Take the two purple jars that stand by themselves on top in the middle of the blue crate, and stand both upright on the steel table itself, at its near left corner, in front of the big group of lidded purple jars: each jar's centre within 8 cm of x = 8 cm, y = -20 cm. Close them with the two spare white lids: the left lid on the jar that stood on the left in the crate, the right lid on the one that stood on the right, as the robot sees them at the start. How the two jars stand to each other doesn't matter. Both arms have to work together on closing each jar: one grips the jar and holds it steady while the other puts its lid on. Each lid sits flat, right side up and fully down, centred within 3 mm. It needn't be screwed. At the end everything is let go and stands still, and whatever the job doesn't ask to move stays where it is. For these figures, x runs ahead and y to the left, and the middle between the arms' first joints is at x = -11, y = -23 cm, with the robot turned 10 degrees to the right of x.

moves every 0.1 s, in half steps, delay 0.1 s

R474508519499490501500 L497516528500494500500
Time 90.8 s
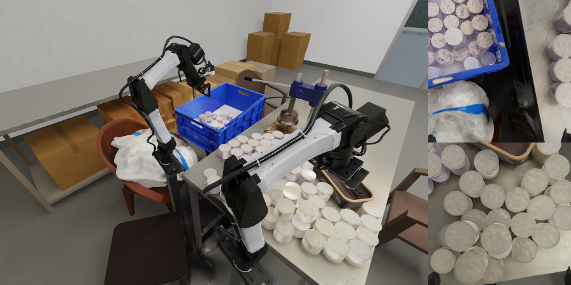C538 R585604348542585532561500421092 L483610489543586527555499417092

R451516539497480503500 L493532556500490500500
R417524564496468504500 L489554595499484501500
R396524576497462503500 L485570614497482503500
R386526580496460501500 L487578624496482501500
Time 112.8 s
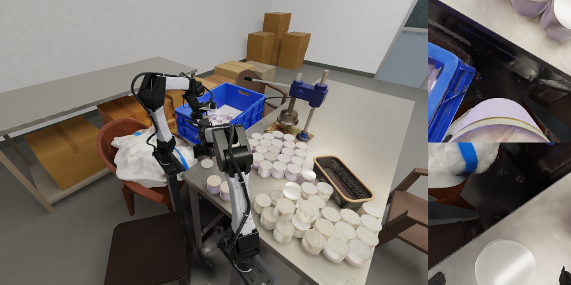C538 R486668438486585551597502523084 L485656488545588484471497404064

R512552483492500497500
R513540479492498497500
R513530479492498497500
R513528479492498497500
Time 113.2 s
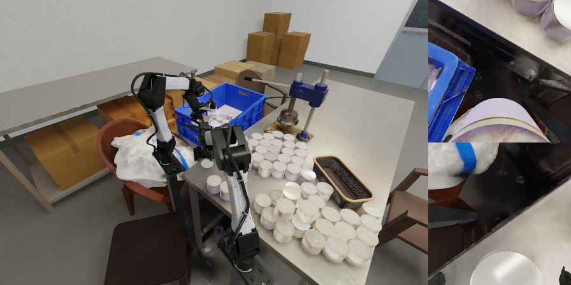C538 R486672439486584552597502523084 L485656488545588484471497404064

R512526480492500497500
R512526480492500497500
R512526480492500497500
R512526480492500497500
R512526480492498497500
R512524483493498498500
R509516489
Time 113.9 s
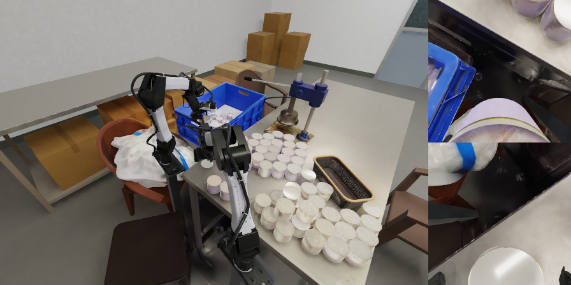C538 R486674438487585550597502523084 L485656488545588484471497404064

R506512492
R504510493
R504510493
R504510493
R504510493
R503506494
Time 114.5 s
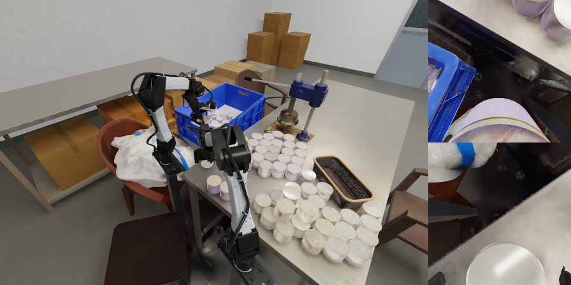C538 R486674437487586550597501523084 L485656488545588484471497404064

R500504497
hold
hold
R500508497497500500500
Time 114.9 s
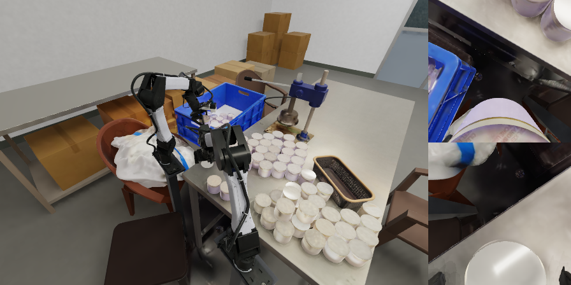C538 R486675437487586549597501524084 L485656488545588484471497404064

R501514496
R501514496
R501516496496500499500
R500516497
R499514499
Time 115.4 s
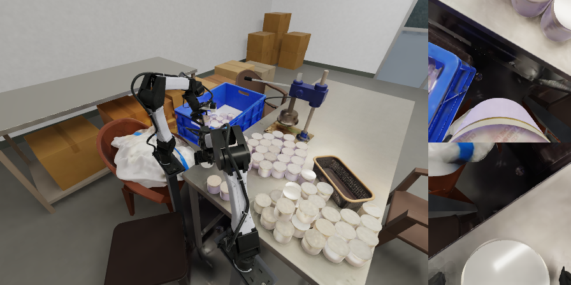C538 R487678436487587547597501524084 L485655488545588484471497404064

R500512497497500500500
R501516496494500500500
R501518496
R500500500500500500500
hold
R501500499
hold
R499500499500500500495
R499500499500500500495
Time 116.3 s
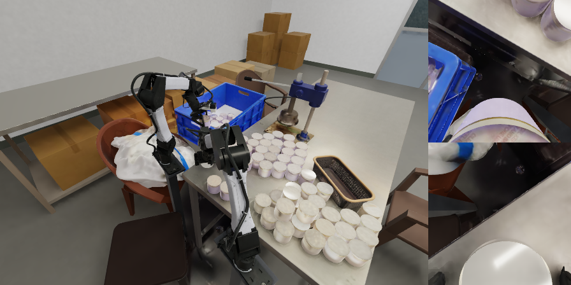C538 R487678436487587547597501524083 L485655488545588484471497404064

R501500499500500500492
R501502499500500500492
R501502499499500499492
R503502497499500499492
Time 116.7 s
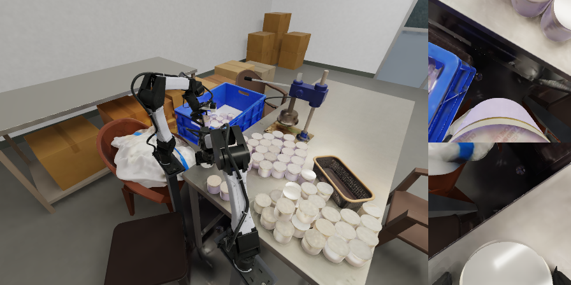C538 R486678436487587547597501524073 L485655488545588484471497404064

R503502497499500499492
R503502497499500499492
R503504497499500499492
R503504497499500499495
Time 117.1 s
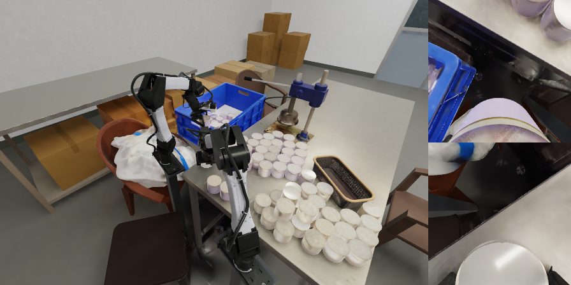C538 R486678436487587547597501524066 L485655488545588484471497404064

R503504497499500499495
R503504497499500499506
R500484500503500500500
R500462503507500502500
R498430507515500504500
R498398510523500506500
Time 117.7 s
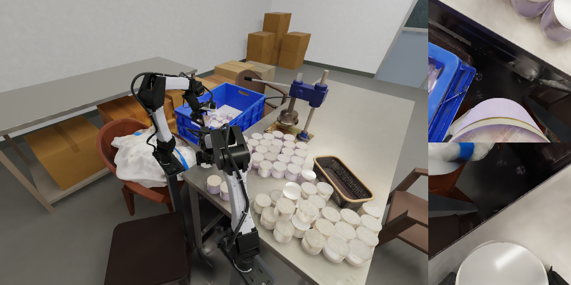C538 R486678436487587547597501524066 L485655488545588484471497404064

R497362517531500509500
R495340524535500510500
R506348494534500509500
R518366464531498509500
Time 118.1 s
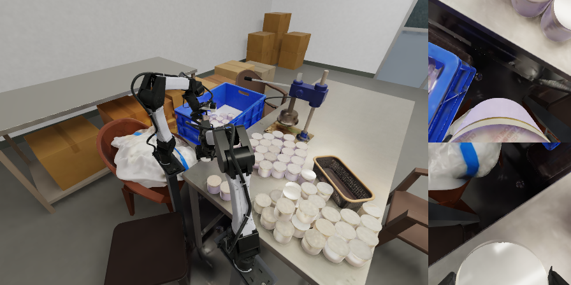C538 R486664436484581556597501525066 L485655488545588484471497404064

R532394427524498507500 L500502472500512500500
R541412410520496506500 L498504443500526500500
R545430400518496505500 L493510401499544501500
R544438396518494505500 L488522367496558504500
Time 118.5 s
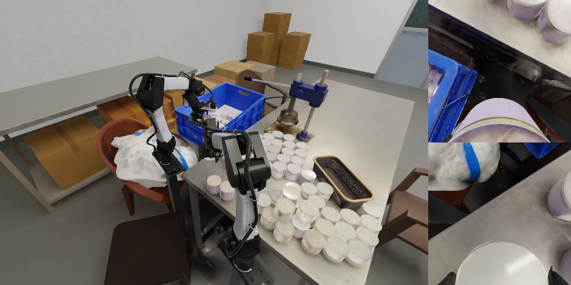C538 R492653423483576562597500526066 L486654485545588484465501406064

R541448393518494505500 L487530351494566503500
R541454393518492507500 L485530350494568503500
R540468395517492506500 L484532348494568503500
R538476396515492507500 L483534350494566506500
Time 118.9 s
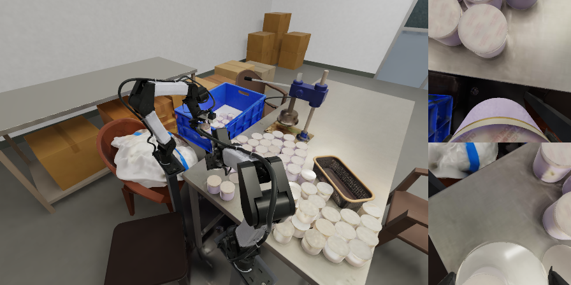C538 R500649404481572567596499528066 L488655463537588470435502424064

R530484407513492504500 L484538354494562506500
R525486420513492504500 L482544358494558508500
R517486439511492506500 L488554370496548507500
R514486451510492504500 L491564378494540508500
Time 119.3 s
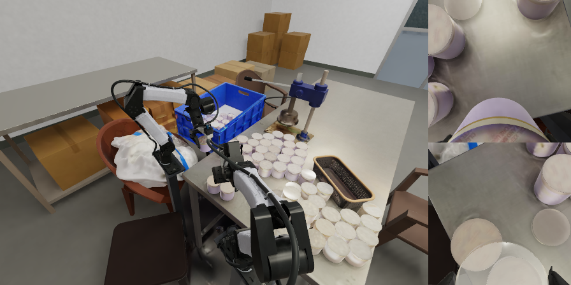C538 R507648388479569569596499529066 L490658438525587458410505457064

R502484473507494504500 L493576401496526510500
R496486487507494504500 L494586419497516514500
R494486497504496504500 L488590442498506518500
R497488497504498504500 L484586457500500520500
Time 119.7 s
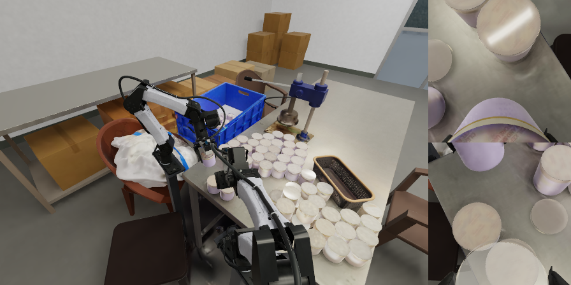C538 R508648383478568570595499532066 L495666420521585452403510477064

R499484499506498503500 L479574476501496518500
R497486500506498503500 L478564486504494518500
R497486500506498503500 L475550497504494518500
R496486499504498504500 L476540504504494516500
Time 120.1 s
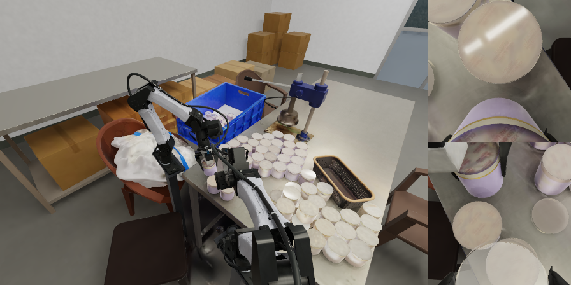C538 R508648383477568570595499532066 L496673414518585451403508478064

R496486499504500504500 L476534507505494514500
R497484500506500506500 L476532507504496513500
R497484500504500504500 L476532507504496513500
R499486499504500504500 L479530507504496513500
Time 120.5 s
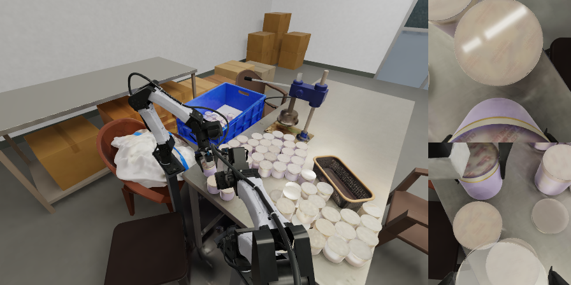C538 R508648383477568570595499532066 L495674414518585451403507477064

R497484500506500506500 L479530507504496513500
R497484500506500506500 L479530507504496513500
R497484500504500504500 L479530507504496513500
R497484500506500503500 L479530507504498513500
R497484500506500503500 L479530507504498513500
R499484499506500503500 L479528507504498513500
R497484500506500503500 L479528507503498511500
R497484500506500503500 L479528507503498511500
R497486500506500503500 L479528507504498513500
R497486500506500503500 L479528504503498511500
R499484499506500503500 L479528504503498511500
R499484499506500503500 L479528507504498513500
R497484500506500503500 L479528507504498513500
R497484500506500503500 L479528507504498513500
R499484499506500503500 L479528507504498513500
R499486499506500503500 L479528507503498511500
R497484500506500503500 L479528507503498511500
R497484500506500503500 L480524505504498510500
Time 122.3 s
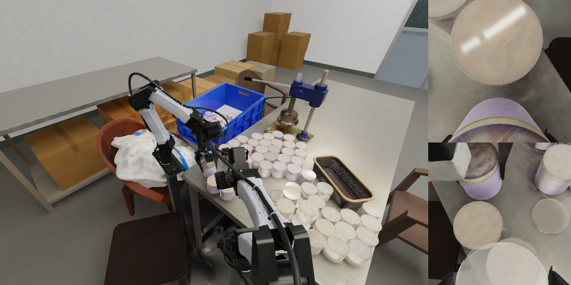C538 R508648383477568570595499532066 L495675414517586451403506477063

R497484500506500503500 L484520504503498509500
R497484500506500503500 L484520504503498509500
R497484500506500503500 L484520504503498509500
R499488499504500504500 L484520504503498509500
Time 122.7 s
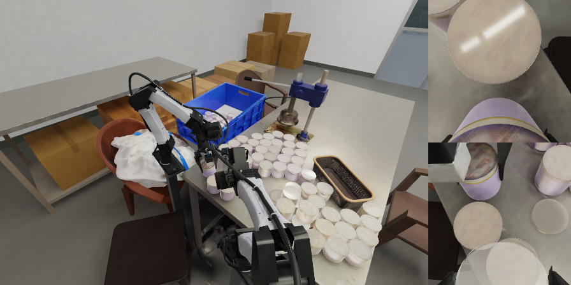C538 R508648383477567570595499532066 L494676414517586452403506477063

R497492500 L484520504503498509500
R497494500 L483520505503498509500
L483520505503498509500
L487518504503498509500
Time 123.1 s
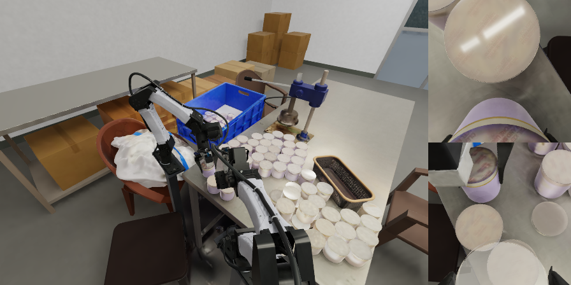C538 R508647383476566571595499533066 L494676414516586452403505477063

L490514504503498506500
L490514504503498506500
R500496500 L490512504
R501496501 L490512501
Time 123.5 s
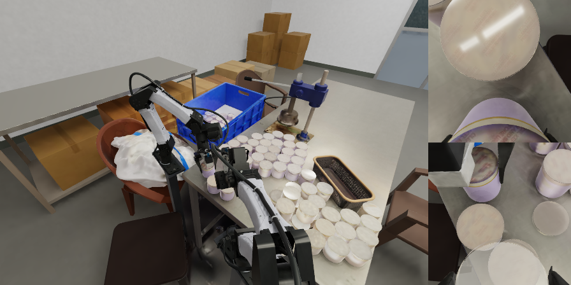C538 R508647383476566571594499533066 L494677414515587452403504477063

R501496501 L490512501
R501496501 L490512501
R501496501 L491512503
R501496501 L491512503
L489516503501498507500
R501496501 L486522503503498511500
L486522503503500511500
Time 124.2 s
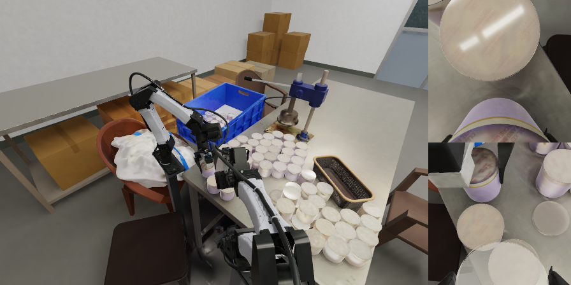C538 R508647383476566571594500533066 L494677414515587453403504476063

R499496501 L484524504503500511500
L486524503503500511500
L486522503501500510500
L484522504503500511500
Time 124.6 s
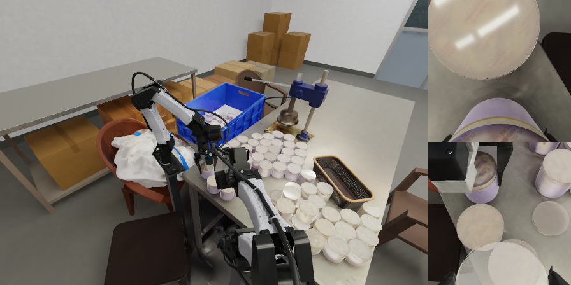C538 R508647383476566571595500533066 L492679414511588453403500476063

L483524503501500513500
L484522501501500510500
L483522503501500510500
L483522503500500511500
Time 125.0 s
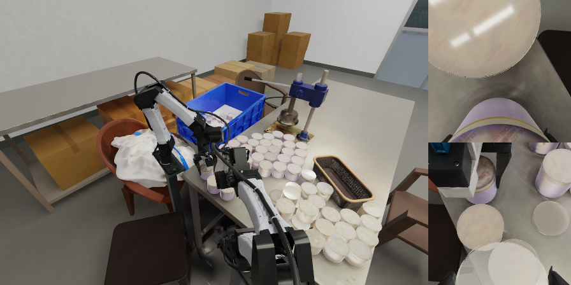C538 R508647383476566571595500532066 L491681415508588453403496476063

L483522503500500511500
L482522501501500513500
L500500500500500500500
L500500500
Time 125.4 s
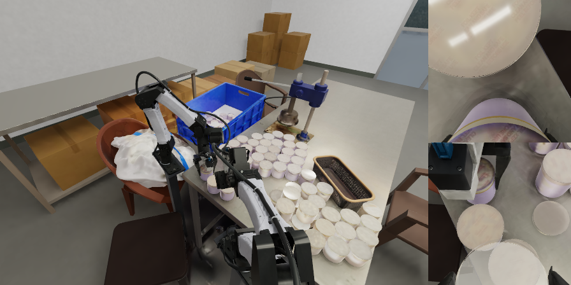C538 R508647383476566571595500532066 L491682415506588453403495476064

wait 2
L499500501500500500515
L499500501500500500515
L500500500500500500509
hold
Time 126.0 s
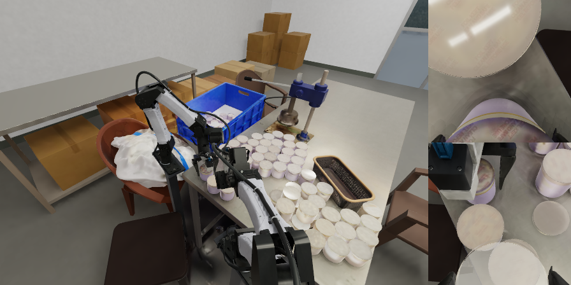C538 R508647383476566571595500532066 L491682415506588453403494476077

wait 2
L500502500489500497500
L499504499476500493500
L493508498459500489500
L482510495446502488500
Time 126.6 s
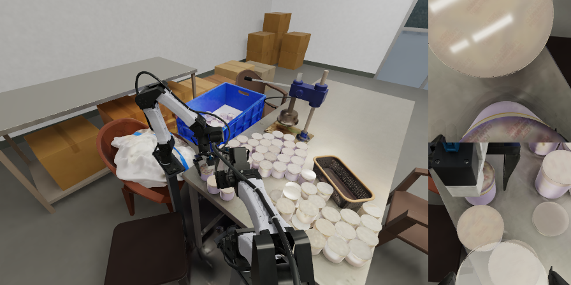C538 R508647383476566571595500532066 L493683415511585448403497474077

R490502518 L482508490438506485500
R480504536 L480506486434508483500
R465510559 L480502483431510481500
R458526569 L482494481431510478500
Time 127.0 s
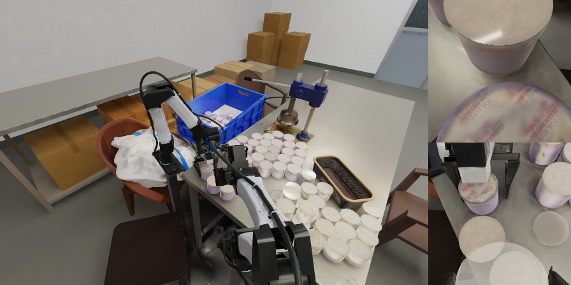C538 R506645387475564573594500533066 L493686414519566427404496472077

R459532564 L485490481438510476500
R465534556496504499500 L488486484448508475500
R475528543 L492488489461504480500
R480528534 L496488493471502481500
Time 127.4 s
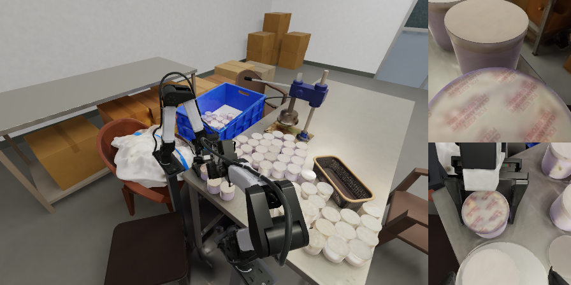C538 R499650398474565571594501534066 L492686411521540411403495476077

R488520520 L501488496480502486500
R494514508 L504490499487500487500
R499508504 L504492501493500490500
R497506503 L503494503494498494500
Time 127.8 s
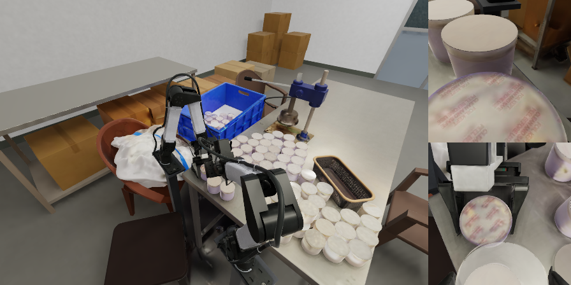C538 R497652401475566571595501533066 L492685409521530407403499477077

R497506503 L503498503
R497508503
R497508503
R496508501
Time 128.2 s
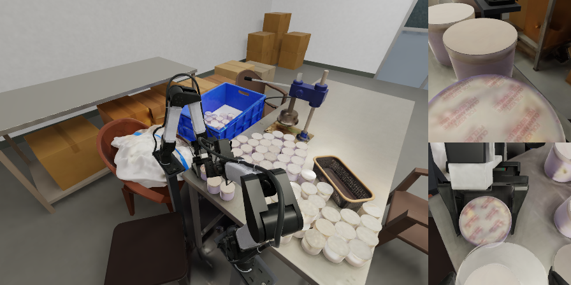C538 R497652401475566571595501532066 L492684409522530407403500477077

R496508501
R496508501
R497508503
R497508503
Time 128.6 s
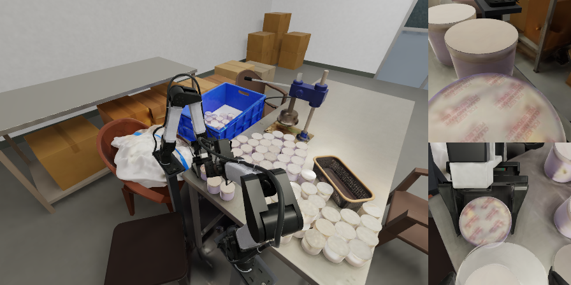C538 R497652401475566571595501532066 L492684409523528407403500476077

R499506501
R497506500
R497504500
R496504501
R499504501
R499504501
R499504501
R499504501
R499506501
R499504501
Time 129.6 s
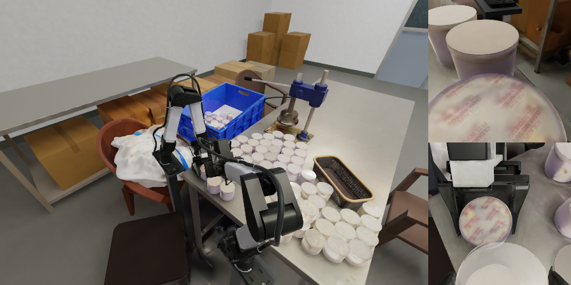C538 R497652401475566571595500532066 L492684409523528407403501476077

hold
hold
hold
R491508508 L500500500501500501481
R486512514 L500500500501500501481
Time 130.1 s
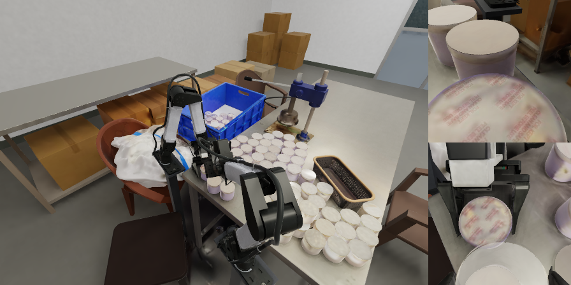C538 R497653401476566571595500532066 L492684409523528407403501476073

R489512511 L500500500501500501490
R491510511 L500500500501500501495
R491508514 L500500500501500501495
R488508514 L500500500501500501495
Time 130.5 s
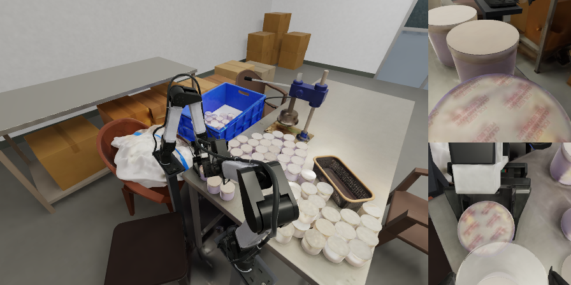C538 R495654403475566571594500533066 L492684409523528407403501476063

R491510508 L499500499501500501505
R493510510
R491508511
R491508511
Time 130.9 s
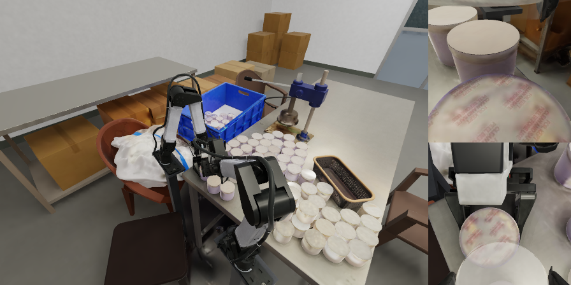C538 R493656405475566571594500533066 L492684409523528407403500476063

R494506506
R500504503
hold
hold
